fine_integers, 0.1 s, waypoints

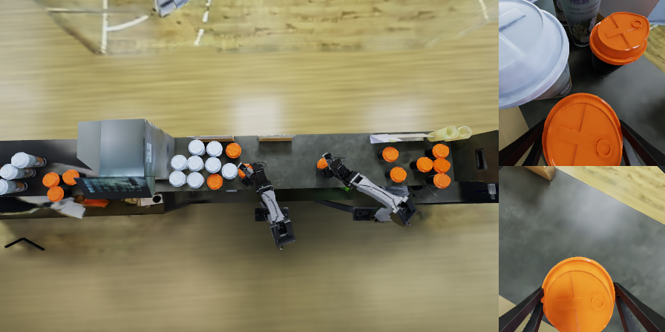R 304 -16 83, 42 24 -87, 51 -86 1, 92. L 270 470 83, 39 53 -76, 80 -60 -1, 91. Camera 197 450 1398, 8 0 -100, 0 -100 0
30409,-1590,8336,-28230,-7736,-7324,9200,26972,47004,8267,-24005,-11892,-8816,9096

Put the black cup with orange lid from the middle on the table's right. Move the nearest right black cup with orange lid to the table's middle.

30226,-1520,8260,-28176,-7759,-7233,9200,26991,47016,8266,-24010,-11833,-8880,9200
